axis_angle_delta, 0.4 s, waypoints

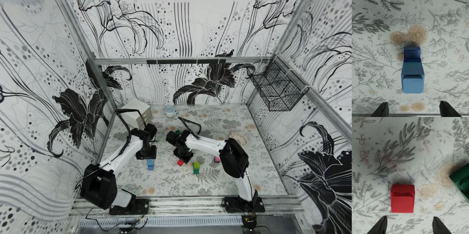R 240 10 59, -2 -2 -100, -66 -75 3, 53. L 224 213 123, 1 0 -100, 0 -100 0, 54. Camera -119 54 906, 64 0 -77, -2 -100 -1

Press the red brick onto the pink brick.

right position: 0.6 0.5 -0.7; rotation: 0.30 -0.51 -0.81 2.0; gripper: 5.4
left position: 0.0 0.0 0.0; gripper: 5.4
